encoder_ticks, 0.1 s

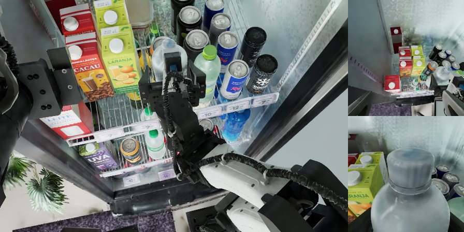R joints 28 69 15 40 33 8, 330 -87 586, 97 -9 -21, -9 -100 0, 90. L joints -16 58 96 -71 -8 -8, 236 117 849, 84 -10 -54, -9 -99 5, 94. Camera -17 -15 1210, 35 -8 -93, -23 -97 0
2366,2830,2216,2497,2419,2140,90,1870,2711,3138,1246,1962,1955,94

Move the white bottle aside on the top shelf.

2331,2877,2233,2530,2362,2126,90,1870,2711,3138,1245,1962,1955,94
